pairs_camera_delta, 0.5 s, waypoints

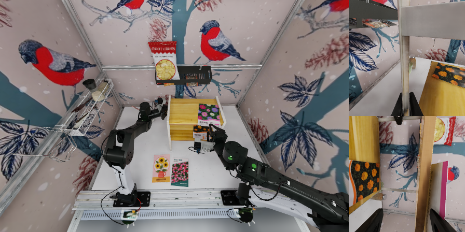R 180 73 571, -23 -63 74, -3 -75 -66, 60. L -20 -53 769, 91 -32 26, 41 69 -59, 8. Camera 796, 0 -65 -76

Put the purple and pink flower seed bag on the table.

R: position x=+4 y=-17 z=-20 rotation rx=+8.1 ry=+1.1 rz=+1.6 grip=-18 | L: position x=+0 y=+0 z=+0 rotation rx=-0.6 ry=+0.1 rz=+0.4 grip=-4
